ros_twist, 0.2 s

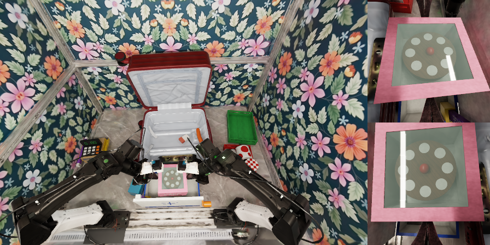R 135 -88 176, -4 63 -78, 100 3 -4, 0. L 131 63 194, -5 -65 -75, -100 3 4, 0. Camera -135 -72 897, 64 0 -77, -2 -100 -2

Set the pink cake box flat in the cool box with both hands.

right_twist: {linear: {x: -0.002, y: 0.000, z: -0.030}, angular: {x: 0.01, y: 0.01, z: -0.01}}
right_gripper: {position: 0.000}
left_twist: {linear: {x: -0.005, y: -0.002, z: -0.032}, angular: {x: -0.01, y: -0.02, z: -0.01}}
left_gripper: {position: 0.000}
